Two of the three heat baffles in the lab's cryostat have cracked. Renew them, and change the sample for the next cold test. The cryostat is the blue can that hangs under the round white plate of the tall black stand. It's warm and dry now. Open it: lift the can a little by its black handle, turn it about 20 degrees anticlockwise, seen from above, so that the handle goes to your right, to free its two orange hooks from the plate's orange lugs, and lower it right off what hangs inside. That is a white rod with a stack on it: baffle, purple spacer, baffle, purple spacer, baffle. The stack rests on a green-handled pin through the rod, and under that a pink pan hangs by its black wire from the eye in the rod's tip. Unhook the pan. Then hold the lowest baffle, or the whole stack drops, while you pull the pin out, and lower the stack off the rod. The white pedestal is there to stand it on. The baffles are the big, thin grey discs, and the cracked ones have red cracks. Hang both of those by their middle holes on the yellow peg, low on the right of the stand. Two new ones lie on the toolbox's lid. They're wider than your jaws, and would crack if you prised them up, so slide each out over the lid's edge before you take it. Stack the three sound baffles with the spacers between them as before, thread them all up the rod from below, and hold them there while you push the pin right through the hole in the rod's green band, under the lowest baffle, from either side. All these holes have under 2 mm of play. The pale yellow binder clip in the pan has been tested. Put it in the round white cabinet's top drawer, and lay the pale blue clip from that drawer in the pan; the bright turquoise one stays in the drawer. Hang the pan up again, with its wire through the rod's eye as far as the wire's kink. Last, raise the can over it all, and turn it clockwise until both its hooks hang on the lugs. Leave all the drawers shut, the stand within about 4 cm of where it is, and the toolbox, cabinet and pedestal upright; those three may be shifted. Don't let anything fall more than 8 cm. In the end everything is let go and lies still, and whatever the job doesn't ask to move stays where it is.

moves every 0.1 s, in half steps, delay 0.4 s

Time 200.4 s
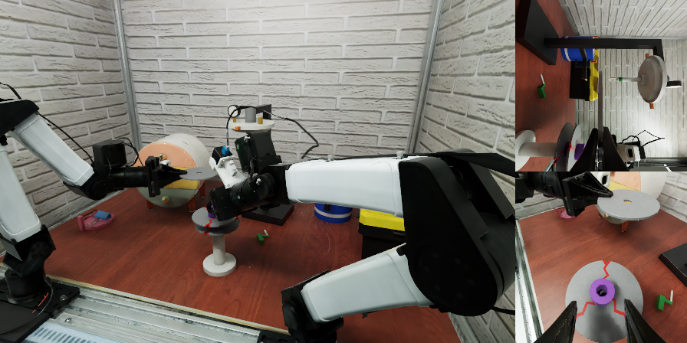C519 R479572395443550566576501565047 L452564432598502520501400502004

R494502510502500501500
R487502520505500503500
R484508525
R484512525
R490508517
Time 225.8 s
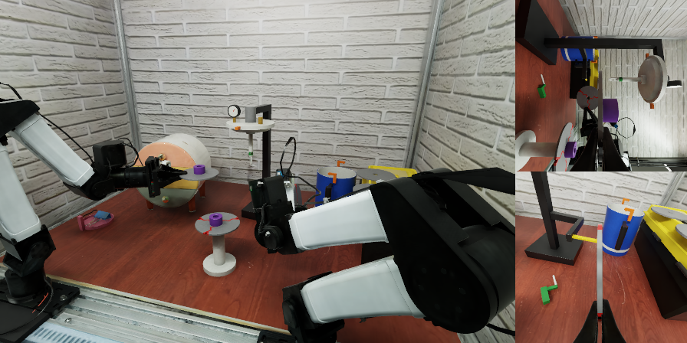C519 R526582403535529589593485468004 L452564432598502520501400502004

R505464561518498520497
R500464556517498516497
R496462542518496512497
R499462537515498509497
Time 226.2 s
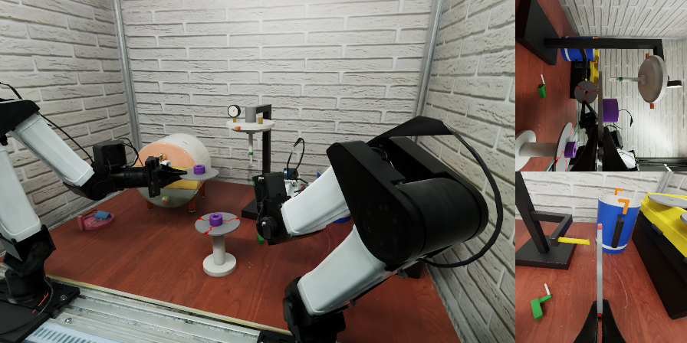C519 R530585410541534585591491459004 L452564432598502520501400502004

R504464532514500507497
R508466531512502505497
R508468531512504505497
R508468531512504505497
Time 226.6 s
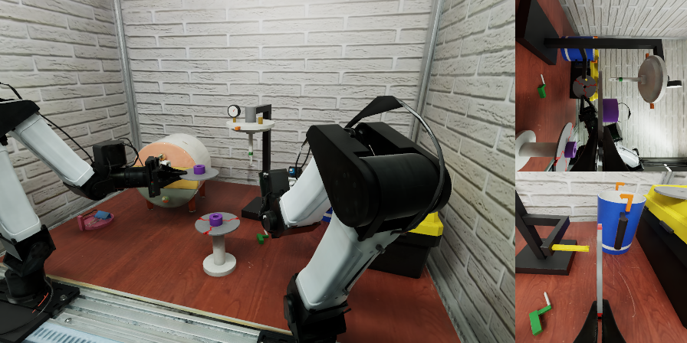C519 R531586415539536585591496459004 L452564432598502520501400502004

R508468531512504505497
R507466527512502505497
R504464524514502505497
R502462522513500503497
